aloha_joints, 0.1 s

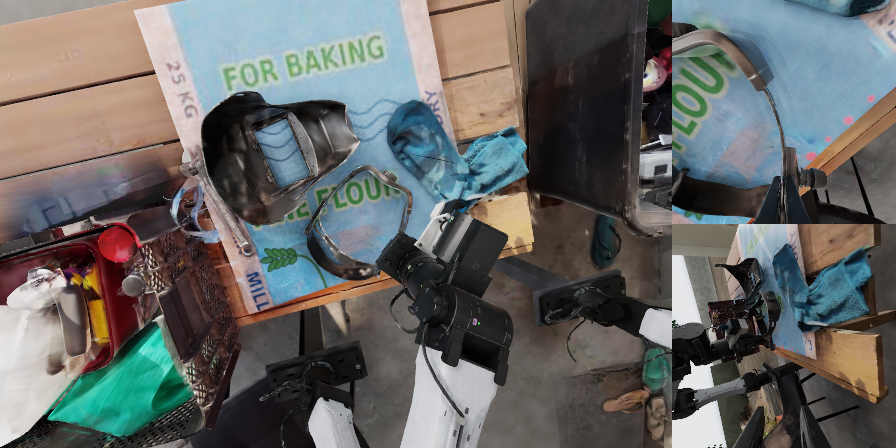R joints -23 89 72 -86 -58 -14, 269 -269 211, 23 83 -51, -15 -49 -86, 27. L joints -39 100 77 -64 1 11, 255 104 100, 4 -4 -100, -77 -64 -1, 5. Camera 432 235 623, -19 -6 -98, -23 -97 10
[-0.675, 1.747, 1.348, -1.122, 0.010, 0.193, 0.05, -0.403, 1.553, 1.250, -1.494, -1.018, -0.249, 0.29]

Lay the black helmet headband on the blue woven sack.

[-0.671, 1.757, 1.314, -1.072, 0.019, 0.200, 0.00, -0.403, 1.554, 1.250, -1.494, -1.018, -0.249, 0.30]
